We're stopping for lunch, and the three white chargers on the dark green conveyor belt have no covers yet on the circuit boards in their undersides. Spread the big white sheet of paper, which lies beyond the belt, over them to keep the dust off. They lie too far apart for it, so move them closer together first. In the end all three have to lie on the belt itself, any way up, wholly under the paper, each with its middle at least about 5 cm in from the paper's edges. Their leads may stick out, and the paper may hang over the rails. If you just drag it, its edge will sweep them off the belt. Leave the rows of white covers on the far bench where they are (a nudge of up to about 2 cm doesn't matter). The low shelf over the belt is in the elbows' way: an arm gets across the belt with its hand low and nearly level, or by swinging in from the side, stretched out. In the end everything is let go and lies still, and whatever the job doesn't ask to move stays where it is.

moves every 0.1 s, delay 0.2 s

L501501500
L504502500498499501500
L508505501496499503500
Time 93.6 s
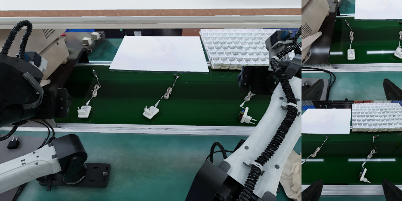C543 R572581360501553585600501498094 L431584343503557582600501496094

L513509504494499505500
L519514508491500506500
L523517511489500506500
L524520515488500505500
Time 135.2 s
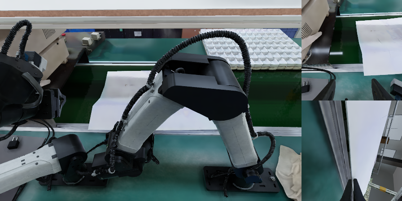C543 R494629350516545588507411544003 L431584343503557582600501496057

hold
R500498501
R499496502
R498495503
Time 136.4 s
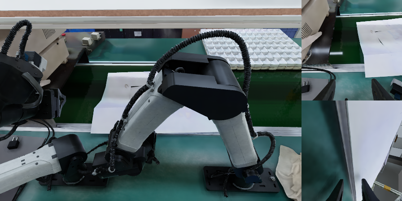C543 R495632348520552583508414551029 L431584343503557582600501496057

R496492503505497500500
R495490498505498500500
R495489493503498500500
R496483485500499501500
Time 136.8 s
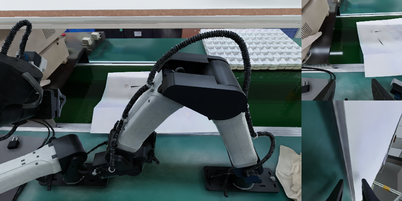C543 R495631349520550584507413549029 L431584343503557582600501496057

R494477478497499503500
R497470474492500505500
R502464473487502507500
R505464476485503508500
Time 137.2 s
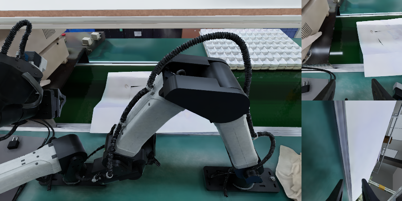C543 R495628345519548586503412548029 L431584343503557582600501496057

R505468480485503508500
R504481485489503505500
R502490488492502503500
R499495490494501502500
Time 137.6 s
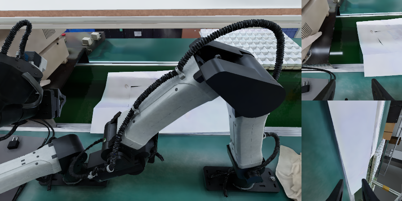C543 R497618340517558580509418557029 L431584343503557582600501496057

R497495491495500503500
R496495492495500504500
R495495492496500504500
R495494494496500504500
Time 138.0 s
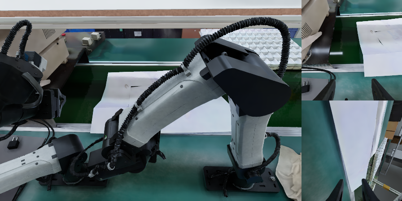C543 R498618340519559579507419559029 L431584343503557582600501496057

R496495496498500503500
R499497499
hold
hold
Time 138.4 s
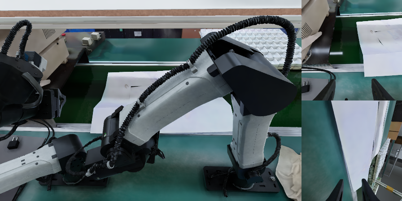C543 R497617338517562577510421561029 L431584343503557582600501496057

hold
hold
hold
hold
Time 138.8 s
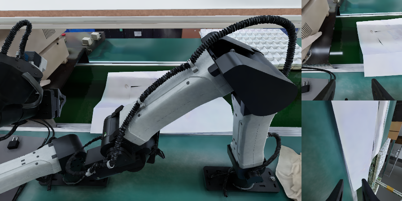C543 R497617338517562577510422561029 L431584343503557582600501496057

hold
hold
hold
hold
